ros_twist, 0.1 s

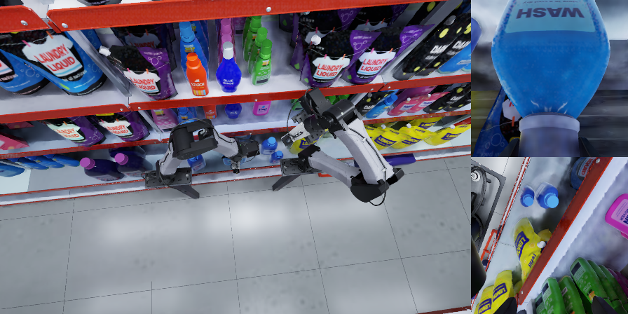R 105 -261 520, 27 7 -96, 83 48 27, 65. L 144 -4 257, 49 -1 -87, 3 100 1, 48. Camera -215 23 1288, 28 -2 -96, -9 -100 0

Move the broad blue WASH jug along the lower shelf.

right_twist: {linear: {x: 0.000, y: 0.000, z: 0.000}, angular: {x: 0.00, y: 0.00, z: 0.00}}
right_gripper: {position: 0.065}
left_twist: {linear: {x: -0.013, y: 0.119, z: 0.005}, angular: {x: -0.06, y: 0.00, z: 0.11}}
left_gripper: {position: 0.005}
